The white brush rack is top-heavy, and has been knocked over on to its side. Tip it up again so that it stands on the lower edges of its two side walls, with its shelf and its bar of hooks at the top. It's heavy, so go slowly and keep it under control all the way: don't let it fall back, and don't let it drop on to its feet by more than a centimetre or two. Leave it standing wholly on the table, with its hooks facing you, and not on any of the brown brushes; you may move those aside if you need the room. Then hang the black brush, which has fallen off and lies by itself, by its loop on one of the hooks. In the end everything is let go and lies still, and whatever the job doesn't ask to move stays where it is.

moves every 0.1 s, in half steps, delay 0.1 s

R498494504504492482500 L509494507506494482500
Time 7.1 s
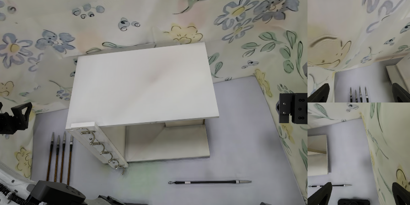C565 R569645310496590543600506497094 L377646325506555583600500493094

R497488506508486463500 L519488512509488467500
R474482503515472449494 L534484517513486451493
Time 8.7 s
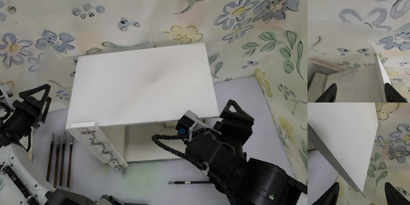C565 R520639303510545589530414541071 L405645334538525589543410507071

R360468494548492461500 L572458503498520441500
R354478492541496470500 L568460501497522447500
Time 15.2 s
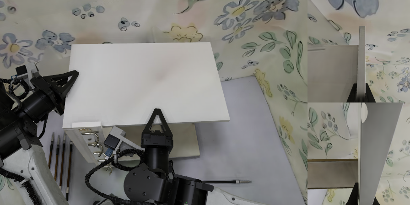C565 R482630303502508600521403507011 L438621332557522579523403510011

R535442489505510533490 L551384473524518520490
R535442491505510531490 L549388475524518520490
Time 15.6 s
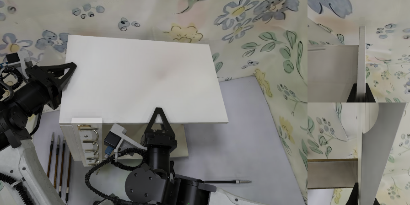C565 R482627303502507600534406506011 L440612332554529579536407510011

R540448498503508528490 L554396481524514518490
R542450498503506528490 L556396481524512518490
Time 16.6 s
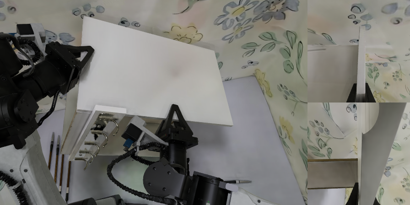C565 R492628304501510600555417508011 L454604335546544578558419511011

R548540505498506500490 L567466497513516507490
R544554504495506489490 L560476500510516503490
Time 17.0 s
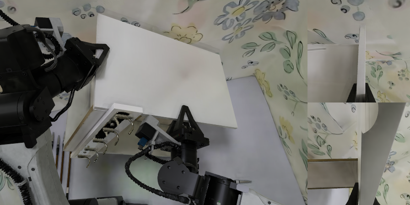C565 R498631305501509600561421507011 L462605335545547576564424510011

R523568506490506475490 L529490507504512498490
R520564506488504475490 L523490506504510496490
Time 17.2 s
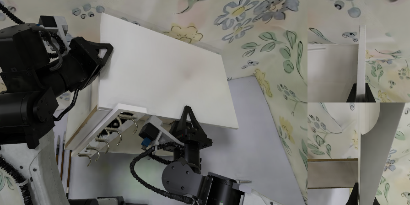C565 R498632305501509600561421506011 L463605336545547576564424509011

R518564504489504473490 L520490504502510496490
R516562504489504473490 L518490502502510496490
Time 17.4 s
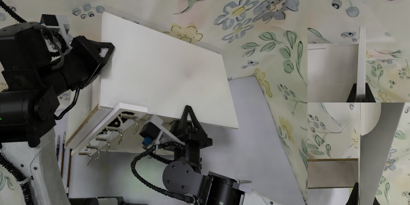C565 R498632306502509600562422506011 L464605336545547576565424509011

R518562504489504473490 L518490502502510496490
R516562502489504473490 L518490502504508496490
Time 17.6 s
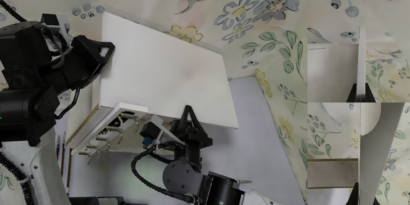C565 R499632306502509600562422506011 L464605336545548575565424509011

R516560502489504473490 L516492500504508496490
R516560502489504473490 L516492500504508496490
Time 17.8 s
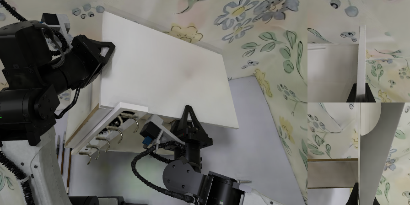C565 R499632306502509600562422506011 L464605336545548575565424509011

R516570506489500473490 L510500501502502498490
R513580509486496475490 L504510502500496500490
R517584508486494477490 L514508501500496504532
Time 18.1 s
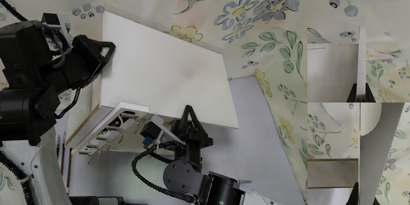C565 R499632306502509600562422506010 L465605336546547575565425508011

R518582506484492478490 L518508500497494506532
R522580502484490482491 L521500494499496508540
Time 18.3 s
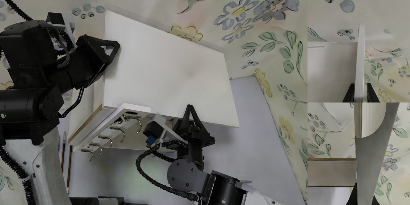C565 R500633307500509600563422507010 L468605336548547574565424507029

R528586501481490486491 L513504495499492512535
R530590499481490490491 L497516494493488513539
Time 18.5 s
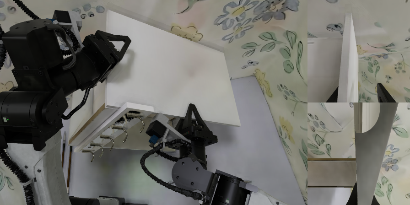C565 R501633307498509600563423508010 L473602334551545573564423502058

R532592497481490492491 L479526492488482515523
R536588498482492500491 L469520493490480515508
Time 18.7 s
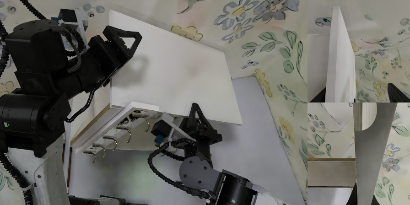C565 R503633308496509599565424510010 L477600331554544572564423499084

R539580496481492506491 L469514493495480514500
R551570495482492514491 L447522503494478518500
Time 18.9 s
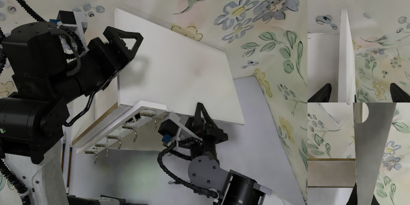C565 R506634308495509599567427511010 L477598329553544572564423499088

R561560494486492523491 L426540517492474519500
R567562495485492529491 L409548521494472521500
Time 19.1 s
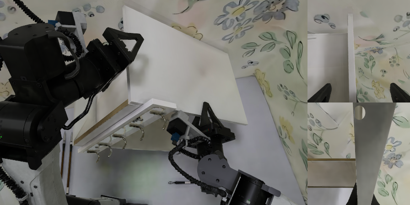C565 R511635309494510599571430511010 L477598328553544573564423500088

R565562492485492529491 L401552522496472524500
R561564490485492529491 L407550521497478526500
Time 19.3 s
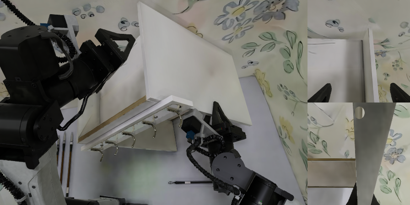C565 R517637309493510599575435512010 L471600329548546575565424505088

R557566490485490529491 L411544521500482524500
R553568489487490531490 L413542524502482524500
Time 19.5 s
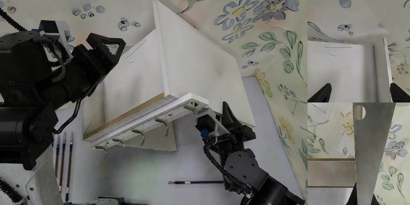C565 R522639310492511599580441513010 L465602329544547576567426508088

R549568489487488533491 L413544524502484524500
R545562490489486533491 L413540522504484524500
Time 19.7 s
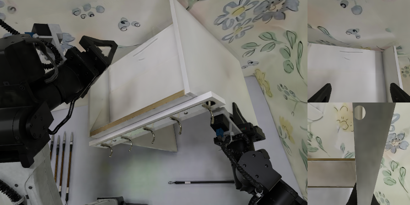C565 R529642310492511599584447513010 L460605330540549577568428510088

R539554490493484533491 L413536522504484522500
R535544489497484534490 L413536522504484522500
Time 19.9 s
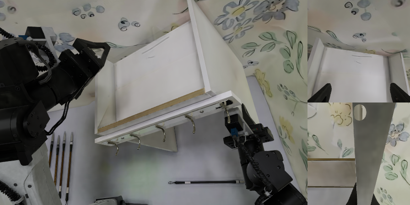C565 R535645311492512599588454513010 L455606331537549579569429512088

R531534487501484534491 L414536520504486522500
R529526487505484535491 L432532517504488520500
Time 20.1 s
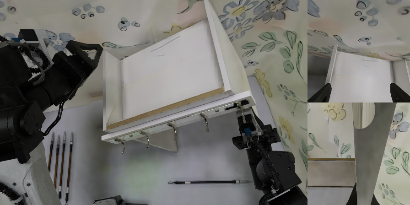C565 R540648311491512599591461513010 L450608331534549580570430513088

R527516489509484533491 L450526513502490518500
R523506488515482532491 L465520511502494516500
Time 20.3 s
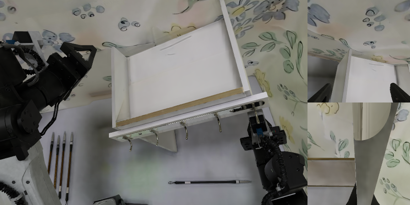C565 R545653311491514599594468513010 L447609332532549581571431514088

R521494490521482528491 L467518509500492516500
R519486492526484525491 L465520509499490514500
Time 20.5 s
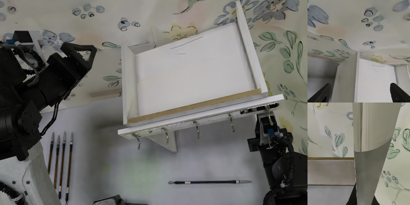C565 R550658311491515598596477512010 L447609332533548581572431512088

R519478494528484521491 L465522509497490514500
R517470496531486515491 L467520509497490512500
